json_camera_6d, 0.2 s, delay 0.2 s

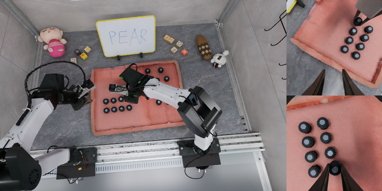R -87 5 826, -43 24 87, 10 -95 30, 28. L -273 12 778, 41 1 91, 57 78 -27, 42. Camera 827, 0 -30 -95
{"right": {"position": [-0.087, 0.005, 0.826], "rotation": [-0.897, -0.217, -0.385, 0.098, -0.947, 0.305], "gripper": 0.028}, "left": {"position": [-0.273, 0.012, 0.778], "rotation": [0.711, -0.631, -0.310, 0.571, 0.776, -0.269], "gripper": 0.042}}

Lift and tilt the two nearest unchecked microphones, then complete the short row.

{"right": {"position": [-0.081, 0.013, 0.835], "rotation": [-0.909, -0.216, -0.357, 0.098, -0.943, 0.319], "gripper": 0.017}, "left": {"position": [-0.273, 0.012, 0.778], "rotation": [0.711, -0.631, -0.311, 0.571, 0.775, -0.269], "gripper": 0.043}}
